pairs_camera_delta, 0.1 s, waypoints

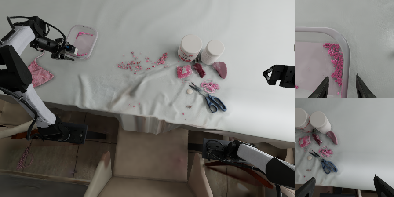R 454 -82 580, 3 -26 96, 100 8 -1, 92. L -394 -229 889, 52 16 84, -20 98 -6, 43. Camera 850, 0 -24 -97

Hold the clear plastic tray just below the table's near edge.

R: position x=+0 y=+0 z=+0 rotation rx=+0.1 ry=+0.0 rz=+0.0 | L: position x=+10 y=+7 z=+11 rotation rx=-1.1 ry=+0.3 rz=+1.3 grip=-28
